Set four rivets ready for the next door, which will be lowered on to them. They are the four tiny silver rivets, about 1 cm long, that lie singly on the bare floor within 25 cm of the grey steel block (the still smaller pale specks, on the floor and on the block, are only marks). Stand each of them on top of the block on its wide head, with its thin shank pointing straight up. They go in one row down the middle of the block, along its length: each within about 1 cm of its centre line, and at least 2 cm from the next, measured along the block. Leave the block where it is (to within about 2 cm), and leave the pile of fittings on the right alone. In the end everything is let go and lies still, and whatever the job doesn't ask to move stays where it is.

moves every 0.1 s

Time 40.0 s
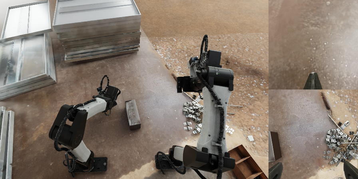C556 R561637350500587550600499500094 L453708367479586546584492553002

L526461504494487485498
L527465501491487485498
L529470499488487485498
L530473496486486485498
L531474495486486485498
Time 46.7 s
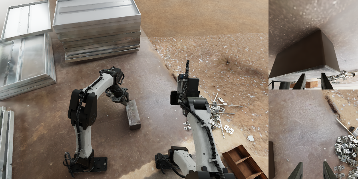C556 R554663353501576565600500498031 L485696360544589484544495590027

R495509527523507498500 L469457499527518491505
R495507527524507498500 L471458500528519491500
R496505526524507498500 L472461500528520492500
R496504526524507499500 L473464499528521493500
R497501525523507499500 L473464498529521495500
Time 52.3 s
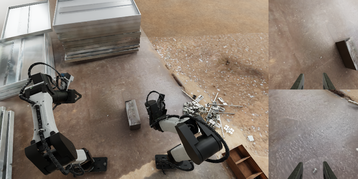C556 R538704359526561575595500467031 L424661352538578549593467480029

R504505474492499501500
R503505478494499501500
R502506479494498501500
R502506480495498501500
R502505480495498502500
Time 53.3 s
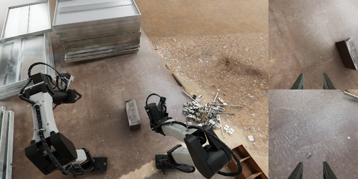C556 R538703351526566570595498467031 L423661352538578549593468480029

R501505491498498502500
R501504492498498502500
R500504494
R499503497
R500502498
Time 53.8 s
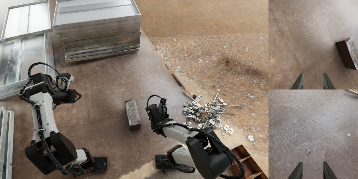C556 R538704349524568570595499469031 L423661352538578549593468481029

hold
hold
hold
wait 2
R500496501
R500491502501500499500
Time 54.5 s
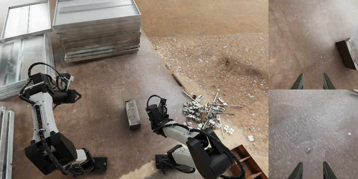C556 R538704349523568569595499469031 L423661352538578549593468481029

R499489509506502497500
R497487517512504496500
R498492520516507494500
R498496521519508494500
R500500520518511495500
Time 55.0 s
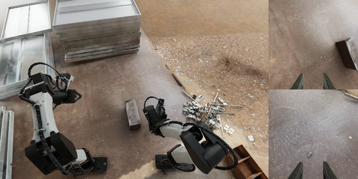C556 R538706351528562573594495468031 L423661352538578549593468481029

R501500519517514497500
R500500518514515500500
R500499517511515502500
R498495518509514504500
R497496516507512505500
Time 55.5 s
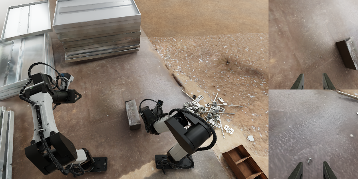C556 R538711354538558572590496456031 L423661352538579549593468481029

R499500510503510503500
R502505505499508501500
R504506503497507500500
R503507503497506500500
R502509503497505501500
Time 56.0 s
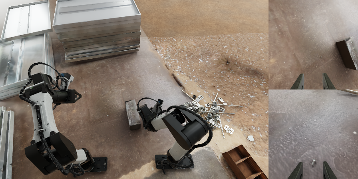C556 R537712355540560569587499451031 L423661352538579549593468481029

R502508503498504500500
R501505503499503500500
R500502504
R500502505
R500502505
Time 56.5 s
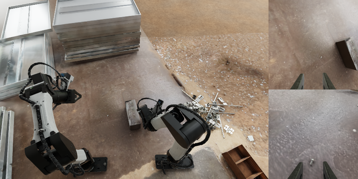C556 R537713355541561568586498450031 L423661352538579549593468481029

R500501505
R500501504
R501500502
hold
hold
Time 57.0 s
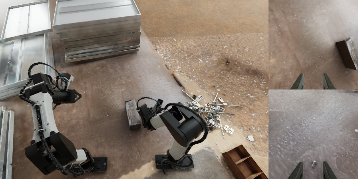C556 R537714356542561567586499448031 L423661352538579549593468481029

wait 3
R500501501500500500493
R500502501500500500493
R500505501
R499506501
R499506502
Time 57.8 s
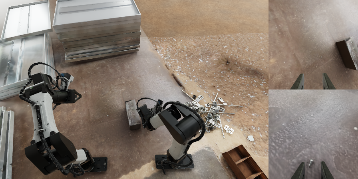C556 R538716355543562565585495448024 L423661352538579549593468481029

R498505504503500501500
R497503504504500502500
R497502504504500502500
R497503503503500502500
R498504502
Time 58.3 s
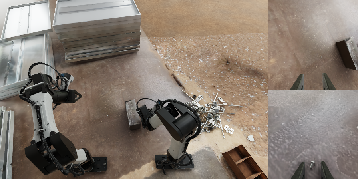C556 R538718356543561566585497447024 L423661352538579549593468481029

R498504501
R498504500
R498504499
R498504499
R498504499
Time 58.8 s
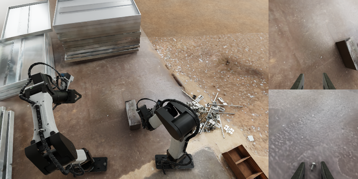C556 R538718357544560567585498447024 L423661352538579549593468481029

R498504498
R499504498
R499504497
R499504497
R500504496
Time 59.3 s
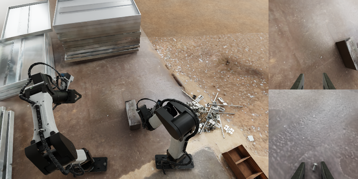C556 R537718357543560568585499447024 L423661352538579549593468481029

R500504496
R500503496
R500503496498499500476
R501503497498499499476
R503503496498500498493
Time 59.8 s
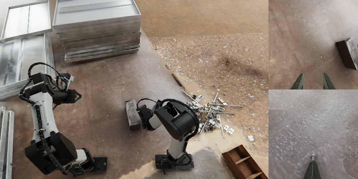C556 R536718358541560569585502448000 L423661352538579549593468481029

R503502496498500498500
R503503495497500498500
R504503496497500498500
R504502496498500498500
R503502495498500498500
R503503495497500498500
R503502496497500498500
R504503496497500498500
R503502496497500498500
R503502496498500498500
R503502496498500498500
R503501496498500498514
R503499496498500498508
R502497496498500498515
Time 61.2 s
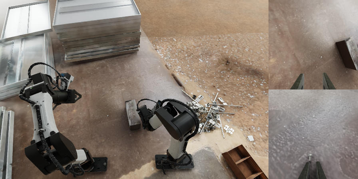C556 R538718357543559568585500447011 L423661352538579549593468481029

R499494498498499500508
R499490499498499500518
R497486501499499501513
R496487503501499502507
R495488506503500502500
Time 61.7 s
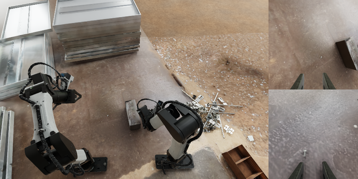C556 R539718354543562565585496448029 L423661352538579549593468481029

R495487509504500502500
R495487509505500502500
R495487509504500502500
R495487509505500502500
R495488509505501502500
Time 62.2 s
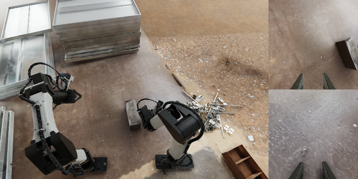C556 R539717354543563564585495448029 L423661352538579549593468481029

R495488511506501502500
R496488511506501502500
R497490509505501502500
R498493507504501501500
R499496505503501500500
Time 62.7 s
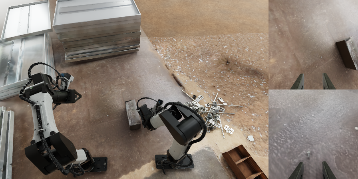C556 R537715355542563566585497448029 L423661352538579549593468481029

R500497503
R501498502
R501498502
R501498502
R501499502
hold
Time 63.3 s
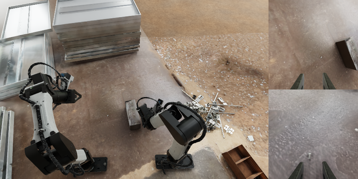C556 R537715356542561567585498448029 L423662352538579549593468481029

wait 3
R500502499
R500502499
R500502499
R501502499
R501502501499500500494
R501501503499500500494
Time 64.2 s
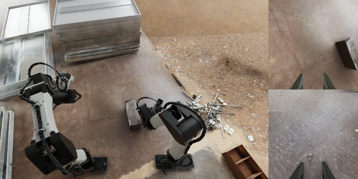C556 R537714357542561567585498447026 L423662352538579549593468481029

R500504505
R501507506
R501507504
R501506505
R499505507
